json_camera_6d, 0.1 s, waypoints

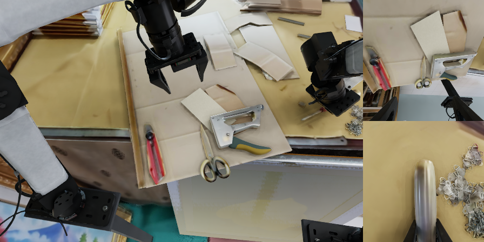R 419 -47 633, 60 24 77, 44 70 -56, 23. L 5 -85 511, 28 57 77, 94 -34 -10, 74. Camera 562, -7 -52 -85
{"right": {"position": [0.419, -0.047, 0.633], "rotation": [0.670, -0.675, -0.311, 0.443, 0.698, -0.562], "gripper": 0.023}, "left": {"position": [0.005, -0.085, 0.511], "rotation": [-0.203, -0.748, 0.632, 0.937, -0.335, -0.095], "gripper": 0.074}}

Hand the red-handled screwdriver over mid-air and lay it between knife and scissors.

{"right": {"position": [0.407, -0.097, 0.587], "rotation": [0.614, -0.708, -0.350, 0.525, 0.697, -0.489], "gripper": 0.000}, "left": {"position": [0.005, -0.085, 0.510], "rotation": [-0.203, -0.748, 0.633, 0.937, -0.336, -0.097], "gripper": 0.074}}
